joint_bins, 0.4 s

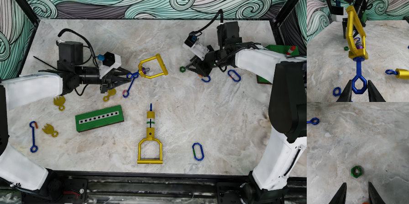R joints 9 117 78 -21 -31 -43, 462 -144 60, 34 58 -74, 86 -50 0, 33. L joints -10 102 52 6 60 44, 360 91 127, 20 -92 -33, -98 -18 -8, 24. Camera -2 -18 698, 42 3 -91, 2 -100 -2

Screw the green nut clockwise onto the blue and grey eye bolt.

132 134 127 137 129 129 88 128 128 128 128 128 128 0
